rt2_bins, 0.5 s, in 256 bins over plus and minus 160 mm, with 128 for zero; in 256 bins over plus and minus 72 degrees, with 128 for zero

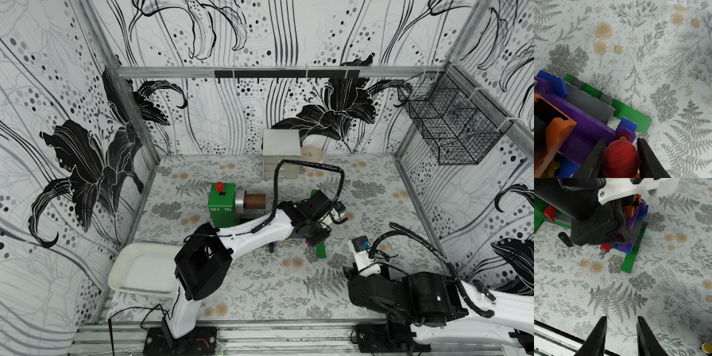R 129 -168 201, 68 23 -70, 31 -95 -1, 30. L 281 -116 124, 27 -46 -85, -89 -45 -4, 27. Camera -125 60 884, 64 -1 -77, -1 -100 0

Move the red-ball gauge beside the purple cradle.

0 128 128 128 128 128 128 177 127 128 119 128 128 128 222
